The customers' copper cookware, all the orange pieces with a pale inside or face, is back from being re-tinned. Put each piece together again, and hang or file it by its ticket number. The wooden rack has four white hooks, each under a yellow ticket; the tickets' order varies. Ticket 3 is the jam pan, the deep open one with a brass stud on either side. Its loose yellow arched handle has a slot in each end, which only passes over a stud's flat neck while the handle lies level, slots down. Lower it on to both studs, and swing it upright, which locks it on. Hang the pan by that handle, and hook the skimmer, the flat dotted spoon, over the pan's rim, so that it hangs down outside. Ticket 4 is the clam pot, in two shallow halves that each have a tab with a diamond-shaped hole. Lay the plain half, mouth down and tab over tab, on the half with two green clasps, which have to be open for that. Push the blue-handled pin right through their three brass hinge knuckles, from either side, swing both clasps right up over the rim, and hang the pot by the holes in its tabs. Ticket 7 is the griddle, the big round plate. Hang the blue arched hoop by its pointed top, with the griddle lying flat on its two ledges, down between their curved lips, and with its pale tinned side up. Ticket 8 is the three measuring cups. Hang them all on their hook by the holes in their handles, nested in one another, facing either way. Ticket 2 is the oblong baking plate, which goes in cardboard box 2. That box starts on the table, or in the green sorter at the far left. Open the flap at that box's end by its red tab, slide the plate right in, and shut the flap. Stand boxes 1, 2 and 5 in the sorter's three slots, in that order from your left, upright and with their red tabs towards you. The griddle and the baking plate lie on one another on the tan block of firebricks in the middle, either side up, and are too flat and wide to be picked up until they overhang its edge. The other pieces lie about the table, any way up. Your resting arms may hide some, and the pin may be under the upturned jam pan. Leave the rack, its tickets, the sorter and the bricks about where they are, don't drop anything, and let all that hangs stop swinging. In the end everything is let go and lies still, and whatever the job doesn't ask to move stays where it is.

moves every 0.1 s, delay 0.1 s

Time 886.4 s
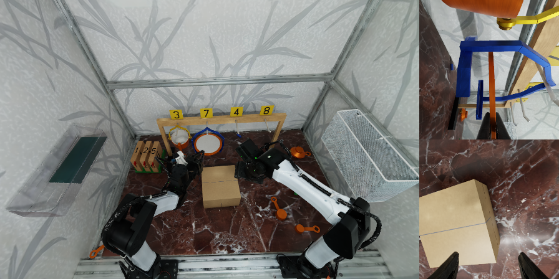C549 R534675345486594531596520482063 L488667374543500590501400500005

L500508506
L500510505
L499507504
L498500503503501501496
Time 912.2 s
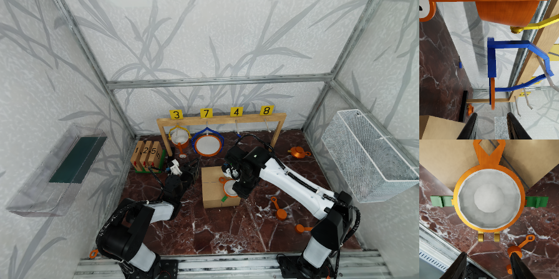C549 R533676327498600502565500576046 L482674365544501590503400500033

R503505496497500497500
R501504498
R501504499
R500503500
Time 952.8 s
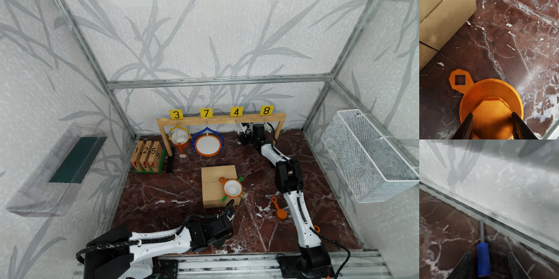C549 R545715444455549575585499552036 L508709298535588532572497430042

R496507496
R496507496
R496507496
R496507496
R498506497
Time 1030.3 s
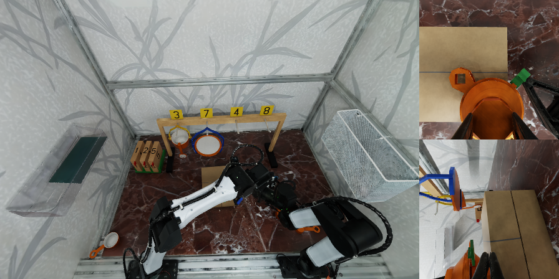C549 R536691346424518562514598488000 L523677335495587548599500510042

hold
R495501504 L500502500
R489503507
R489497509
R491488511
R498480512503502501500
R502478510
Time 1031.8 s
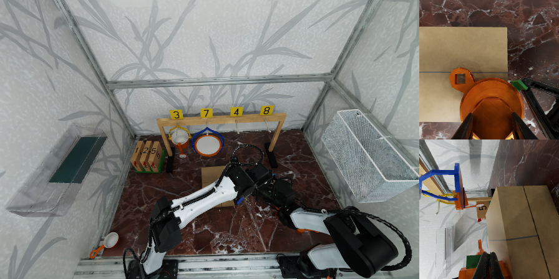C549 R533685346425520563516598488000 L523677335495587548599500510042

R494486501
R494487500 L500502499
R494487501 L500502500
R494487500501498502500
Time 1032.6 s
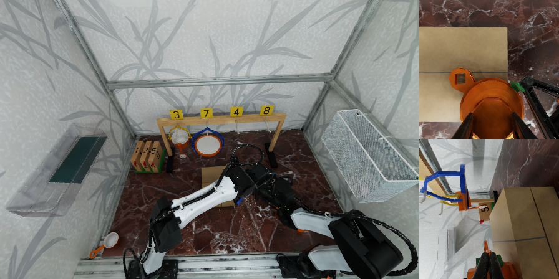C549 R532683347426519564515598488000 L523677335495587548599500511042

R496496498 L500502499
R496496498
R496496498
R497496498
R497497498 L500502500
R497497498 L500502499
R497497498 L500502499
R498498498 L500502499
R498498498 L500502499
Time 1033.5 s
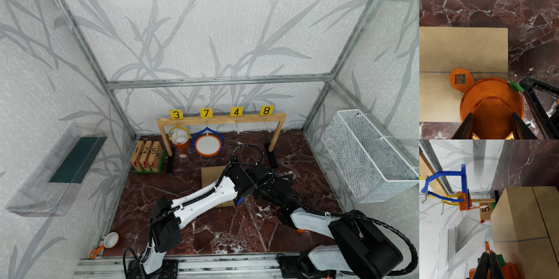C549 R532683347425519564515598488000 L523677335495587549599499511042

R498498498 L501502499
R499499499 L500502499
R499499499 L500502499
L501502499
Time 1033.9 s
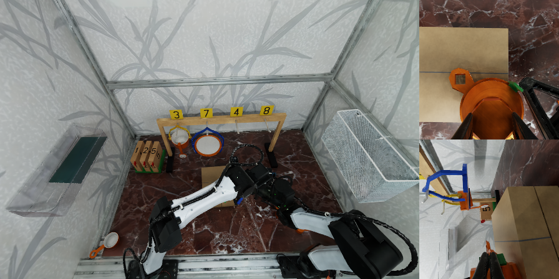C549 R532682347425518564515598489000 L523677335495587549599499511042

R513496495 L501502499
R526493491 L501502499
R533496479499502500500
R537512473496508497500 L501502499
R537532471491514495500 L500502499
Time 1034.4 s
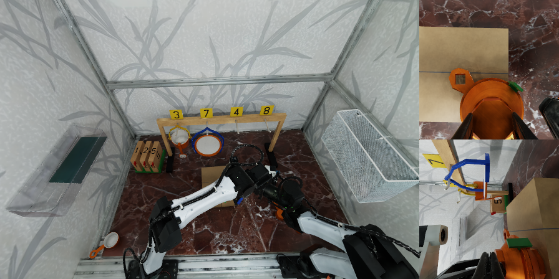C549 R535671338419507558508600500000 L523677335495587549599499512042

R535540472488518494500 L500502499
R533538473487521494500 L500502499
R530536473487523494500 L501502499
R531538478485525494500 L501502499
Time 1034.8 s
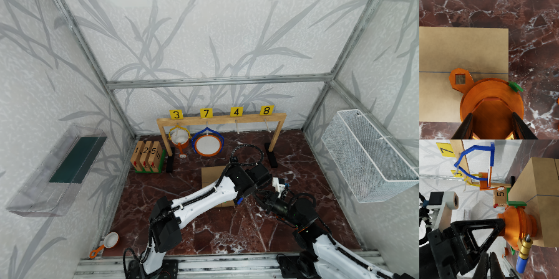C549 R538669322419502559505600504000 L523677335495587549599499512042

R521547484482528492500 L501502499
R512555490479532490500
R505560493478535488500 L501502499
R519552510483537487500 L500502499
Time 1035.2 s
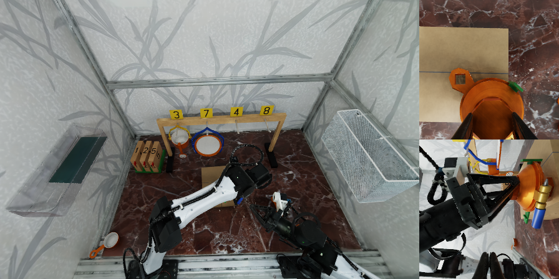C549 R532670306419504558502600496000 L523677335495587549599499512042

R515538524489540488500 L500502499
R506526532494540490500 L501502499
R500521535497538493500 L501502499
R498513532501535500500 L501502499
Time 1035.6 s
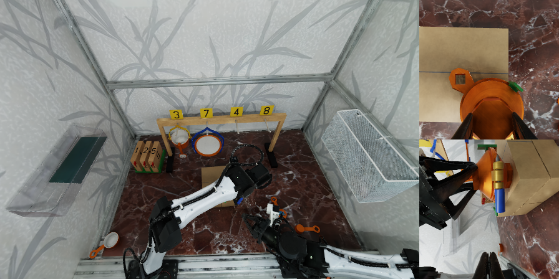C549 R525682306432523570516597484000 L523677335495587549599499512042

R499509529503532504500
R498508527504530505500 L500502499
R497507526504528505500
R499507524504526503500 L501502499
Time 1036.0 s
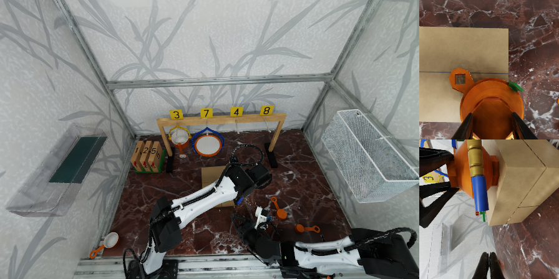C549 R515687308441521578512598482000 L523677335495587549599499512042

R504507523503525501500 L501502499
R512507522503522499500 L501502499
R518511524503520496500
R523516526502519494500
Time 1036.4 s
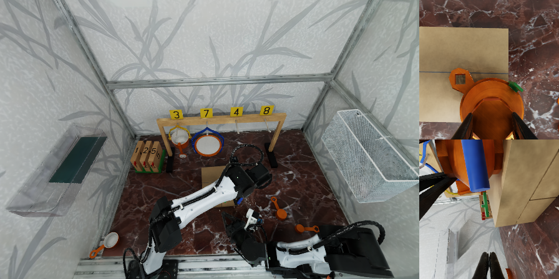C549 R508686310446516582503598482000 L523677335495587549599499512042

R523518527502518492500
R523517527502517492500 L500502499
R523517527502517492500 L501502499
R522518526502516491500 L501502499
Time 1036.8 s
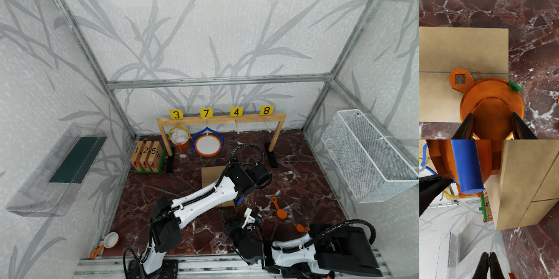C549 R507687312448515584501598482000 L523677335495587549599499512042

R521518525502515490500
R522518523502515490500 L500502499
R523517521501514490500
R524517519501514489500
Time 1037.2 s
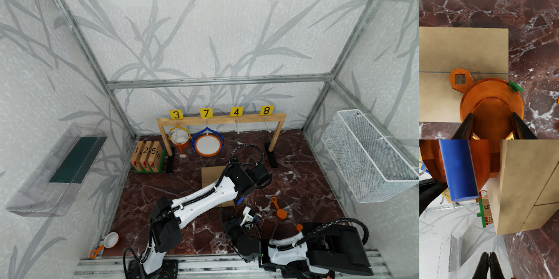C549 R506687314449515584499598482000 L523677335495587549599499512042

R525517518501514489500 L501502499
R526517518501514489500 L501502499
R526518518501514488500 L501502499
R525517515501513489500
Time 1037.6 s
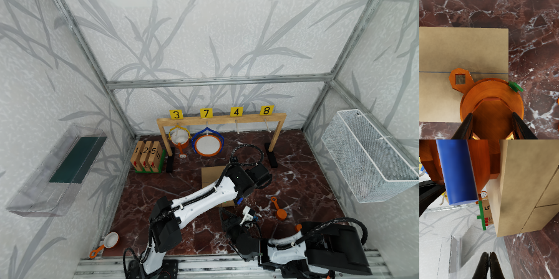C549 R507688316451515586500598482000 L523677335495587549599499512042

R521514510501511490500
R516509506501508493500
R512505505501506496500
R509503503501504498500
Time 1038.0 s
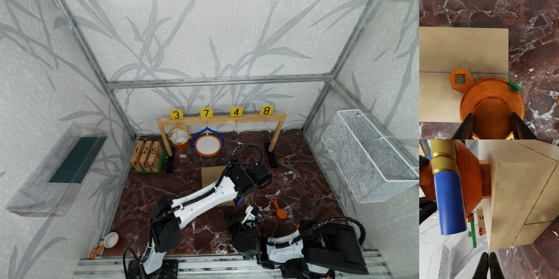C549 R511691318459518589505598483000 L523677335495587549599499512042

R505502501
R502500500
hold
R499498499
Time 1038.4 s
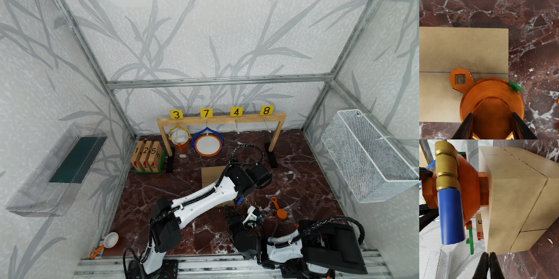C549 R513692319461518590507598483000 L523677335495587549599499512042

hold
R499499499
R498498499
R498498500
R498498500
R499498500
R499499499
hold
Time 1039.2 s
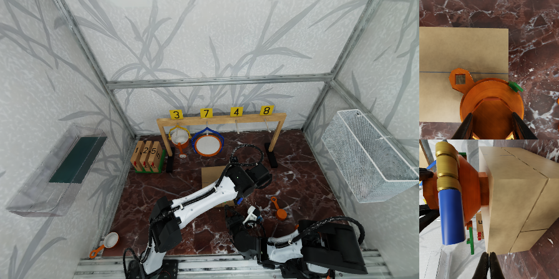C549 R513692319461518590506598483000 L523677335495587549599499512042

hold
hold
R498501506
R497502512500500499500
R497500513
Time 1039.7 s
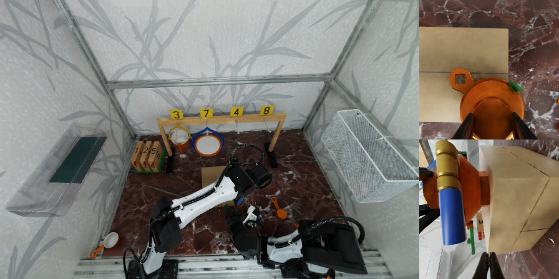C549 R513692320461518590506598483000 L523677335495587549599499512042

R495496511
R492489504
R491485501
R493482499
